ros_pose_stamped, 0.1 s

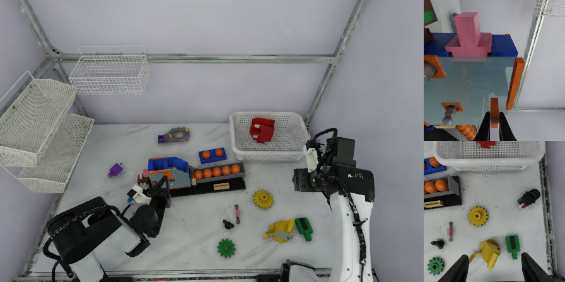R 248 -345 269, 51 0 -86, 0 -100 0, 58. L 326 115 147, 99 -14 1, -1 3 100, 9. Camera -120 -41 891, 65 -2 -76, -2 -100 1
right_pose: {position: {x: 0.2483, y: -0.3446, z: 0.2691}, orientation: {x: -0.964, y: 0.002, z: -0.267, w: 0.002}}
right_gripper: {position: 0.0583}
left_pose: {position: {x: 0.3264, y: 0.1146, z: 0.1469}, orientation: {x: 0.524, y: 0.467, z: 0.460, w: 0.544}}
left_gripper: {position: 0.0089}

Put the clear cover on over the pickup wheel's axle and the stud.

right_pose: {position: {x: 0.2481, y: -0.3445, z: 0.2692}, orientation: {x: -0.964, y: 0.003, z: -0.267, w: 0.002}}
right_gripper: {position: 0.0588}
left_pose: {position: {x: 0.3306, y: 0.1147, z: 0.1467}, orientation: {x: 0.527, y: 0.464, z: 0.462, w: 0.542}}
left_gripper: {position: 0.0000}
